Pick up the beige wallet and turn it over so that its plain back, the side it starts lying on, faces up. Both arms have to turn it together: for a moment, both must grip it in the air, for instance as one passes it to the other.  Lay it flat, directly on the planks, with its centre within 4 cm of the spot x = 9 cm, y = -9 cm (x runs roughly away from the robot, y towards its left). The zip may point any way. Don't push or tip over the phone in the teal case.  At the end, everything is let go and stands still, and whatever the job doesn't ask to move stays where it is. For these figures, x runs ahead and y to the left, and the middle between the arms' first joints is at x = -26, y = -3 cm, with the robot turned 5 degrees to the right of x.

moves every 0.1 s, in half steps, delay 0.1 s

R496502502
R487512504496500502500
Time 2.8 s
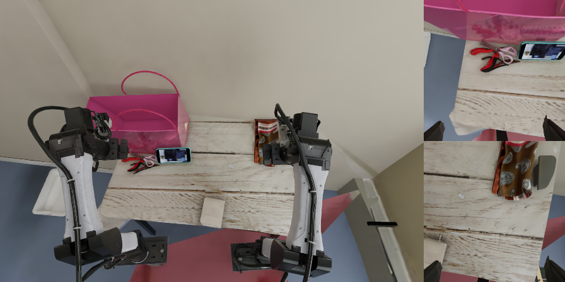C556 R557667348497588548600501505092 L416667351498589546600499506092

R472524507494502505500
R457536512491506509500
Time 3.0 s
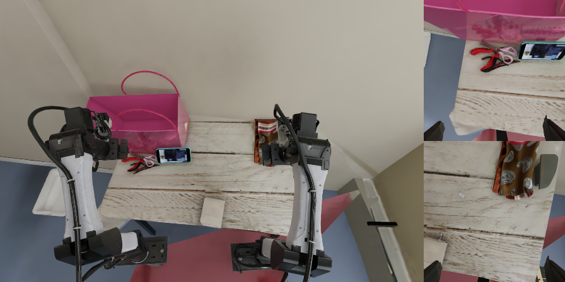C556 R554670348495589545600502507092 L416667351498589546600499506092

R441548516489510510500
R429558515487512511500
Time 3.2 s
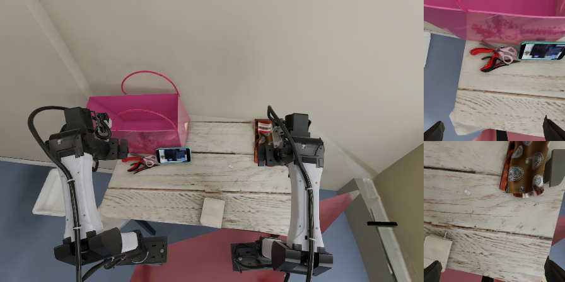C556 R550673349493590543600504507092 L416667351498589546600499506092

R419568509485516510500
R411576500482520509500
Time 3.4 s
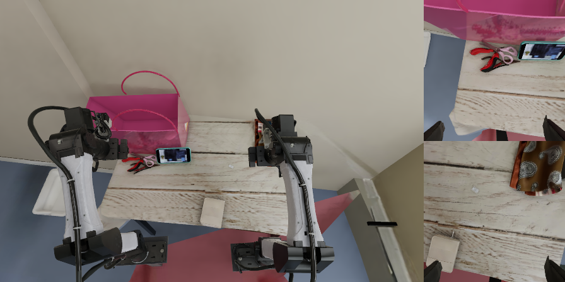C556 R540680349490592537599507507092 L416667351498589546600499506092

R405582489481524507500
R403586479482526504500
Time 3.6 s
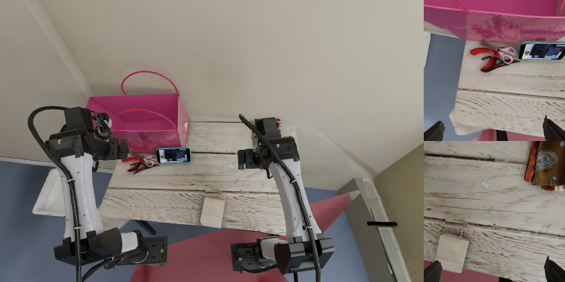C556 R533686348490594533599509506092 L416667351498589546600499506092

R404590467483528502500
R408590454486528498500
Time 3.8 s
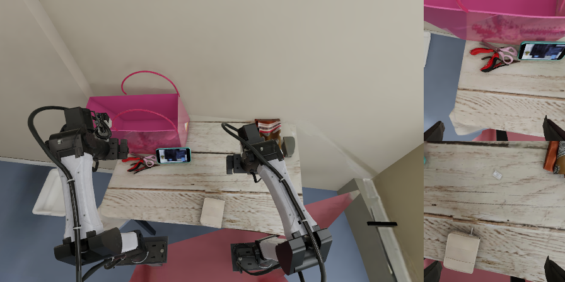C556 R521696343491596526600509503092 L416667351498589546600499506092

R414590444488530495500
R425586439492530493500
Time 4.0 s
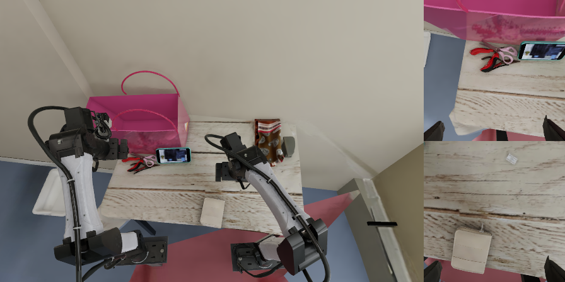C556 R515702339492597523600508501092 L416667351498589546600499506092

R437584435496530491500
R452578435500530491500
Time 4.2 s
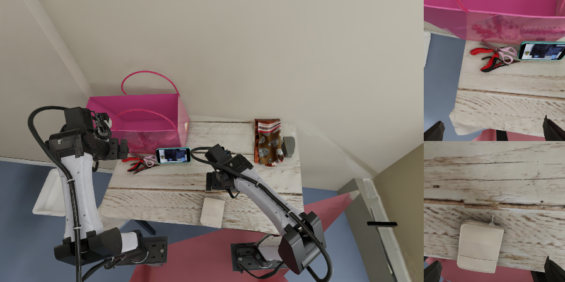C556 R509710332496598520600505498092 L416667351498589546600499506092

R462570436505528491500
R473560442507526492500
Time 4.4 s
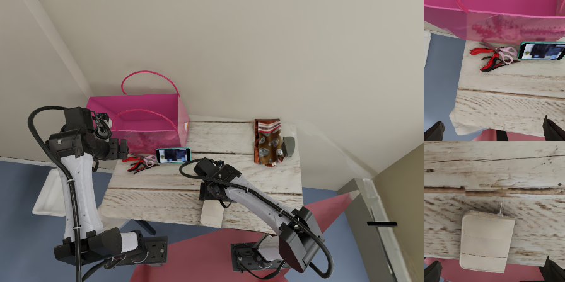C556 R504717324500598519600501494092 L416667351498589546600499506092

R481550452508524494500
R489540463509522496500
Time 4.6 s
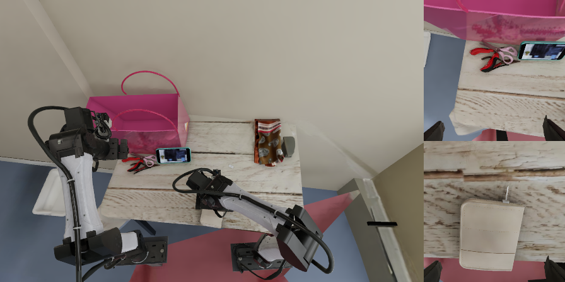C556 R502722319503598519600499491092 L416667351498589546600499506092

R492530475510520497500
R496518488510516497500
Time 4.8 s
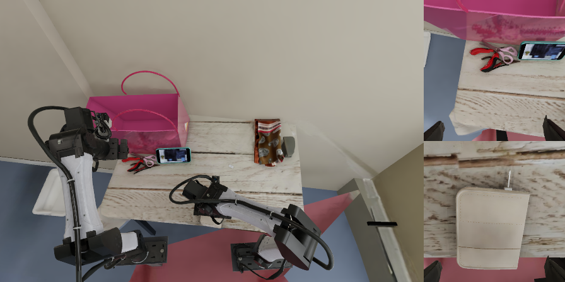C556 R502724316504598520599498489092 L416667351498589546600499506092

R500508500508512498500
R499502507509510500500
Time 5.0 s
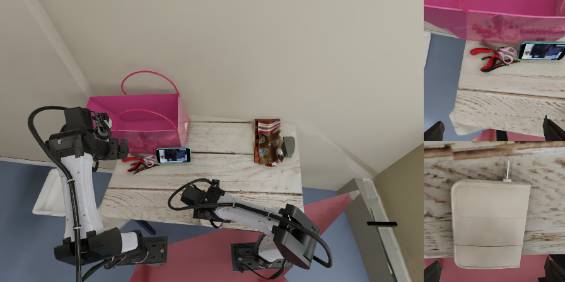C556 R502725315505598521599498486092 L416667351498589546600499506092

R498500510507506501500
R498500510507504501500
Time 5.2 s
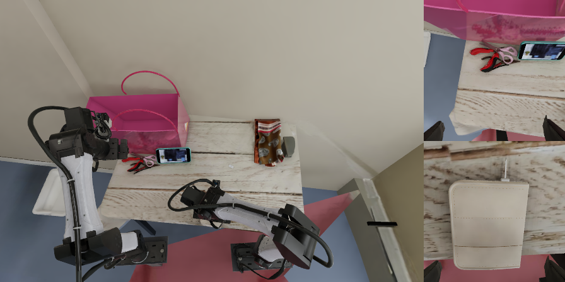C556 R502725315505598521599498485092 L416667351498589546600499506092

R499500507506504499500
R499498507506504499500
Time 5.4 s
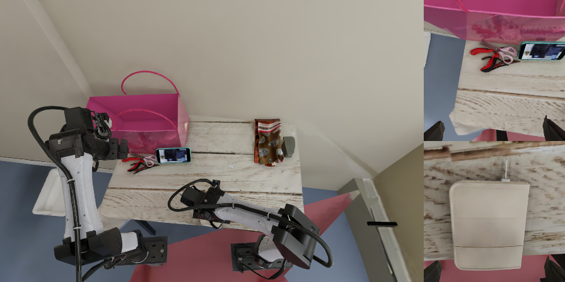C556 R502725315505598521599498485092 L416667351498589546600499506092

R500498509506502499500
R500498509506502499500
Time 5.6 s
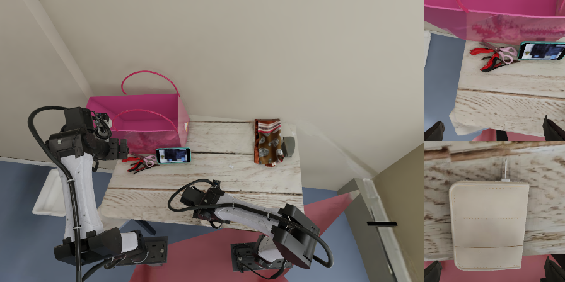C556 R502725315505598521599498484092 L416667351498589546600499506092

R499498507506502499500
R499498507506502499500
R499498507506502499500
R499498507
R499498507
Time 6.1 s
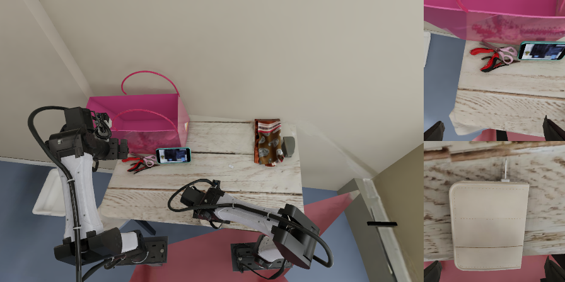C556 R502725315506597522599498485092 L416667351498589546600499506092

R499498507
R498500505
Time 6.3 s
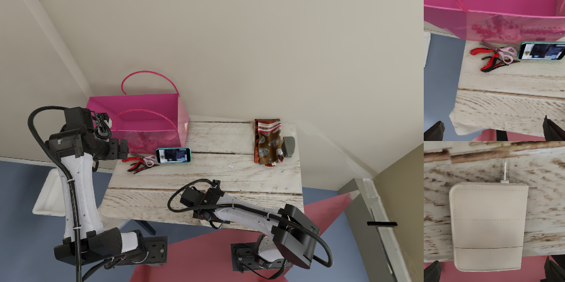C556 R502725316506597523599498484092 L416667351498589546600499506092

hold
hold
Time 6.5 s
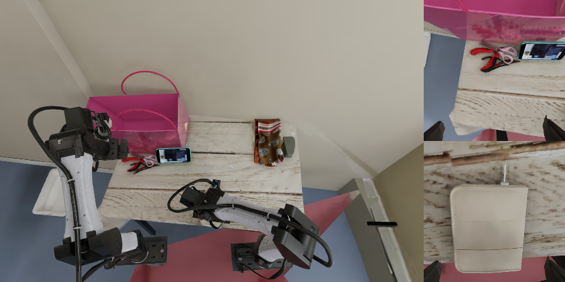C556 R502725316506597524599498484092 L416667351498589546600499506092

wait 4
R496510500
R491522500
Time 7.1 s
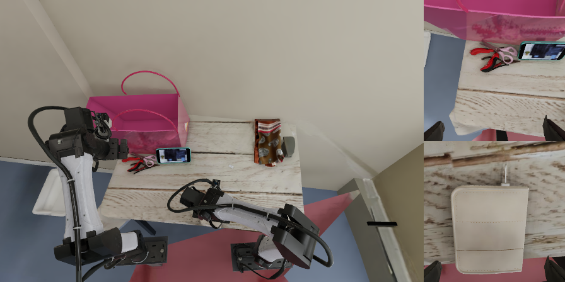C556 R501726316505597524599499484092 L416667351498589546600499506092

R495530498
R500530496
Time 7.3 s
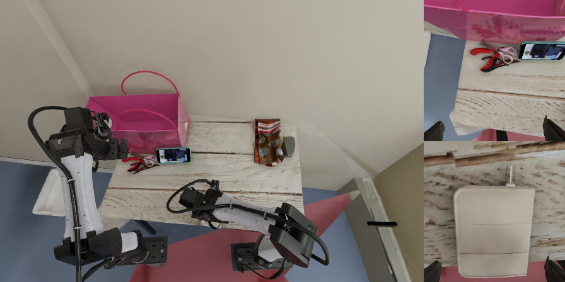C556 R500728316505597524599499484092 L416667351498589546600499506092

R501526497
R502526499
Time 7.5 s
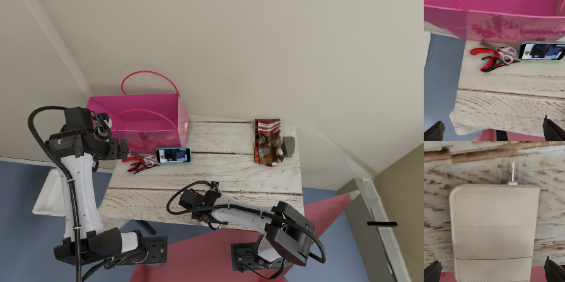C556 R500730316506597524599498484092 L416667351498589546600499506092

R502526499
R504526498
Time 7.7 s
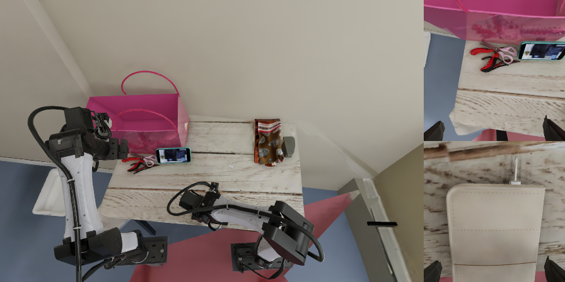C556 R500733316505597524599499484092 L416667351498589546600499506092

R504524498
R504524498
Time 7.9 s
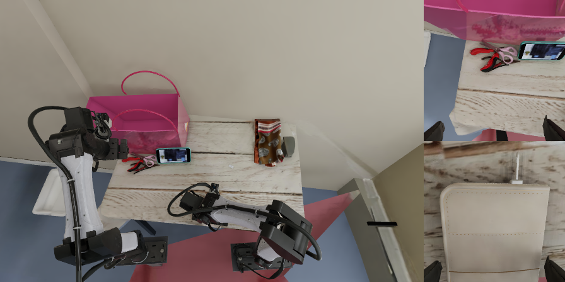C556 R500735316506597524599498484092 L416667351498589546600499506092

R502522499
R502520499
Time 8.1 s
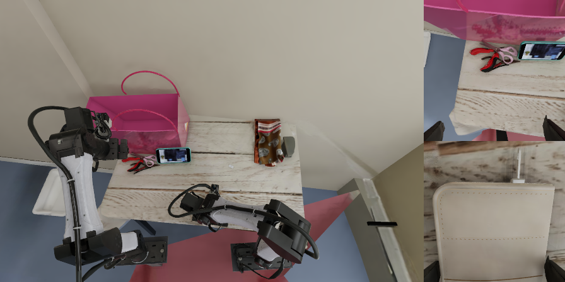C556 R500737316506597524599498484092 L416667351498589546600499506092

R502514499
R502510499
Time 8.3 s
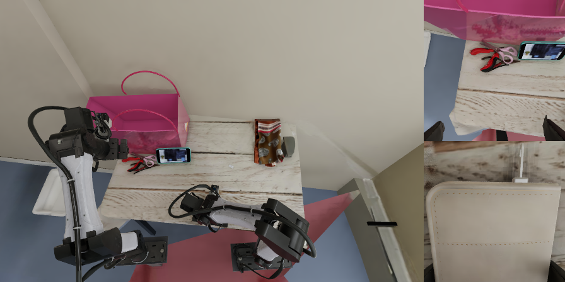C556 R500739316506597524599498484092 L416667351498589546600499506092

R500506500
hold
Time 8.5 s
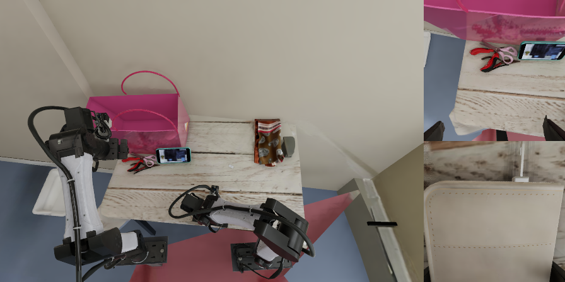C556 R500739316506597524599498484092 L416667351498589546600499506092

R500502500500498500482
R502502499500498500482
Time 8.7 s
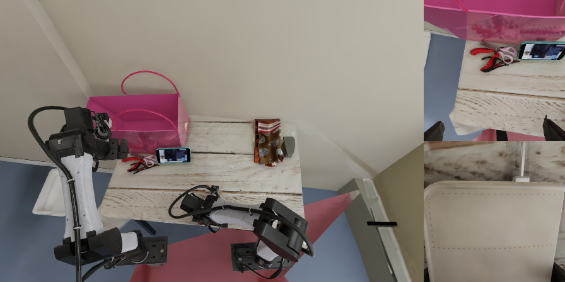C556 R500739316506597524599498484083 L416667351498589546600499506092

R502502499497498499490
R502500499497498499494
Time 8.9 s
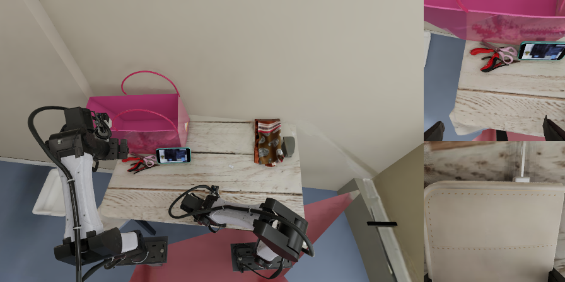C556 R500739316506597524599498484081 L416667351498589546600499506092

R502500499499498498494
R502500499497498499494
R503482501497500504504
R502464504495504509500
R497444508495508521500
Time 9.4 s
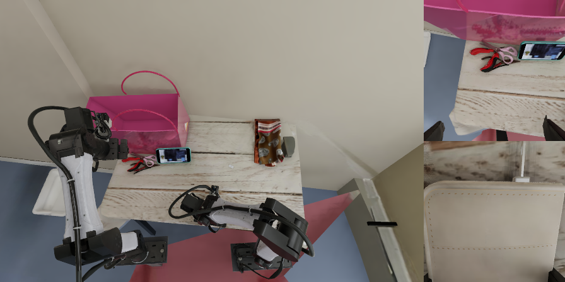C556 R501739315507597524599497483081 L416667351498589546600499506092

R490430516493514535500
R480422523493518548500
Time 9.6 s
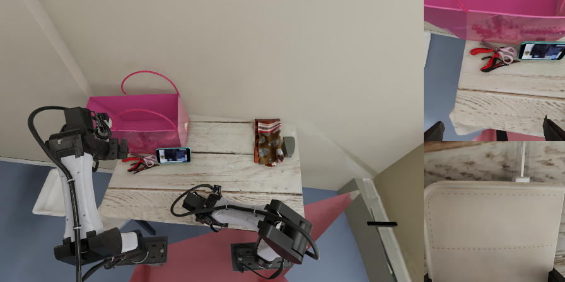C556 R503734317500598522597505477081 L416667351498589546600499506092

R478422522492516551500
R478426518491514554500
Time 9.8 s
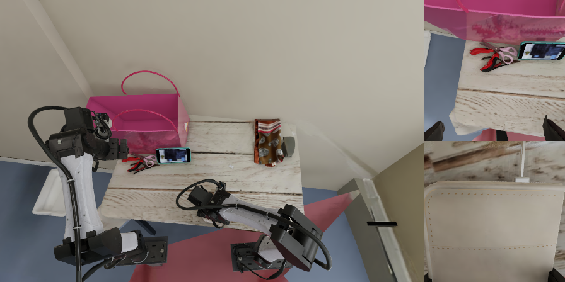C556 R503730319491597521594515470081 L416667351498589546600499506092

R478428515491512554500
R478432515492510555500 L513500500504498494500
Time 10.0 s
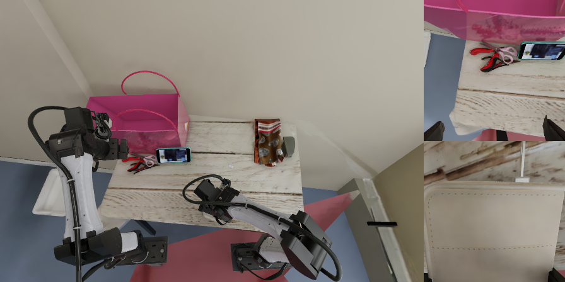C556 R503727320483597520591523465081 L416667351498589546600499506092

R478434515493508557500 L528502502508498485500
R479438512495504558500 L552500501514496473500
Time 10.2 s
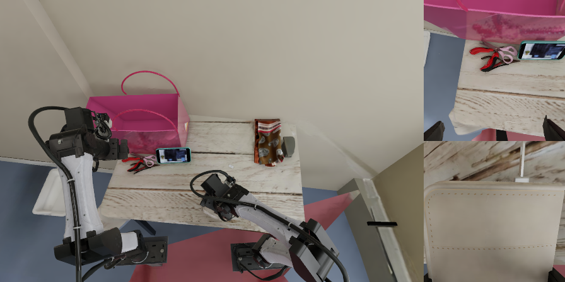C556 R502722323471593521585535460081 L416669352499589545600498507092

R484442508495502558500 L572492502522496463500
R483444506497500557500 L587488499524496454500
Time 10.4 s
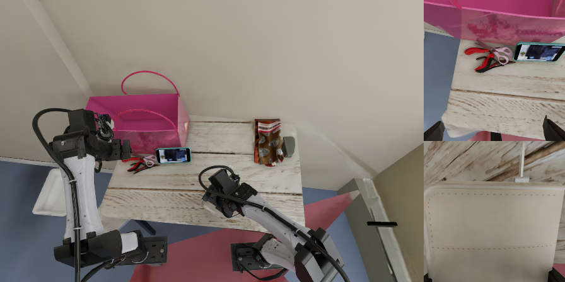C556 R502719325461589523577545456081 L420670352504587549599491508092

R481442507498498559500 L593490499522496449500
R480440505501494560500 L595494498515498446500
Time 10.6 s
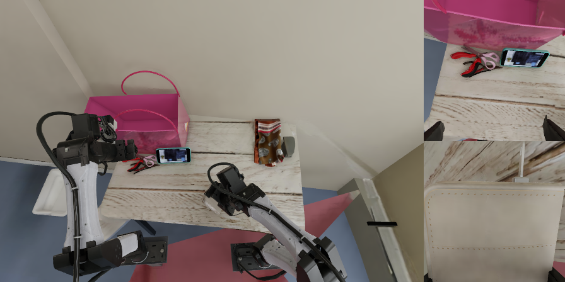C556 R502716327450583525569555453081 L427669352512583555598480508092

R480436505503494561500 L595494498513498445500
R480434505507490559500 L597494497510500444500
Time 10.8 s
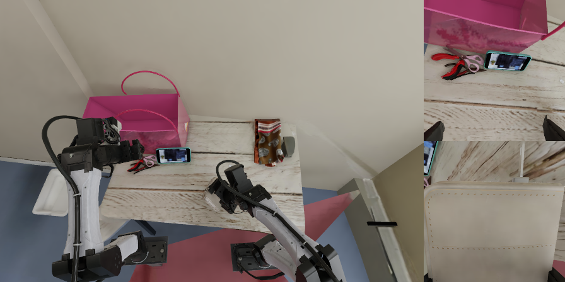C556 R502713329440575527560565452081 L433670353522578558594468508092

R480432505510488560500 L598494494507502443500
R482430504511486559500 L597494492503504443500
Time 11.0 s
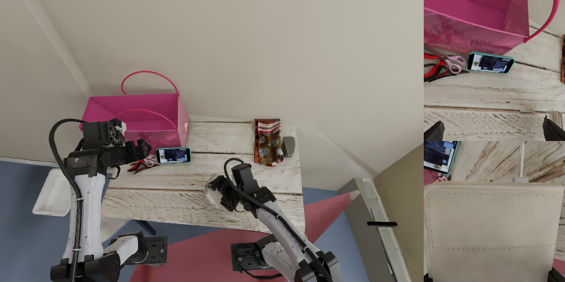C556 R501709332431566531550574454081 L440670354531573561590456506092

R483430502513484558500 L597496492500506442500
R483426502517482556500 L596496491498508441500
